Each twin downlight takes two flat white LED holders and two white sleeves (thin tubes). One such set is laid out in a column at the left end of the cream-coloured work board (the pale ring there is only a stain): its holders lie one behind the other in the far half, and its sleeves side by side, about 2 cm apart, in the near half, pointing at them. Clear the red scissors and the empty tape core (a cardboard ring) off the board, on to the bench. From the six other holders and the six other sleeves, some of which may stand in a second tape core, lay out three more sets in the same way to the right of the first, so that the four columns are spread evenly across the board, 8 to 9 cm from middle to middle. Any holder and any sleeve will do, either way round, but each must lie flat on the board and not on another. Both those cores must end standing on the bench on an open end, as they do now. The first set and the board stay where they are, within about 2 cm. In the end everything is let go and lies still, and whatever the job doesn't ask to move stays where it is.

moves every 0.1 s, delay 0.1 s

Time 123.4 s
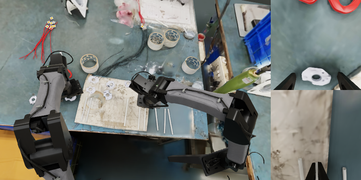C566 R534685310501599515599500489006 L444686316494600506588502547075

R511525505499502493500 L502524491494499498500
R511525505499502493500 L502524491494499498500
R511525505499502493500 L501524491494499498500
R511525505499502494500 L502524491494499498500
R511525505499502494500 L502524491494499498500
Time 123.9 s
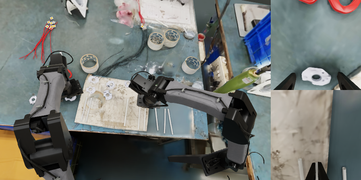C566 R534685310502599515599499489006 L444686316494600506588502547075

R511525505499502494500 L502524491494499498500
R511525505499502494500 L501524491494499498500
R511525505499502494500 L501524491494499498500
R511525505499502494500 L502524491494499498495
R511525505499502494500 L502524491494499498495
R511525505499502494500 L501524491494499499492
R511525505499502494500 L500524490494499499492
R511525505499502494500 L499524490493499500492
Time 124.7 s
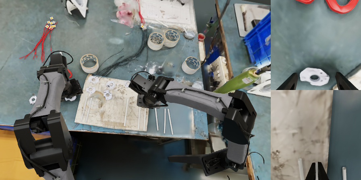C566 R534685310502599515599499489006 L445686317497600507589500546065

R511525505499502494500 L498523489493499500492
R511525505499502494500 L498523489493499501492
R511525505499502494500 L498523489493499501492
R511525505499502494500 L498523489493499501492
R511525505499502494500 L498523488493499501492
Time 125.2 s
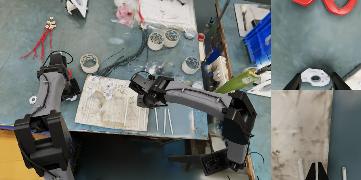C566 R534685310502599515599499489006 L445686317496600508589500546053

R511525505499502494500 L498523488493499500492
R511525505499502494500 L498523488493499500492
R511525505499502494500 L498523488493499501495
R511525505499502494500 L498523488493499500495
R507506508502502498514 L496481497503499503506
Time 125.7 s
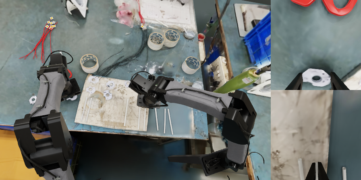C566 R534685310502599515599499489006 L445686317496600508589500546050

R502487511505502502508 L494438506514498506500
R500463513509502507500 L501427510517500506500
R500439514511502511500 L509419515519503506500
R507424508513500514500 L531450518511508504500
R514416503513497514500 L550486519501513502500
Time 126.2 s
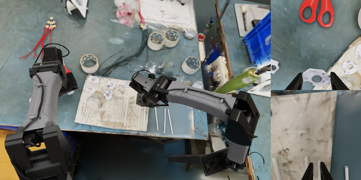C566 R532679311496598519599506489014 L445670320493597521589497546050

R536436487510490507540 L573510518494518501500
R552460475507484500540 L583524513489520500500
R566480457505476495528 L584523505489520501500
R567483448505469495508 L581513500491520501500
R561479440507463500500 L580503496494520502500
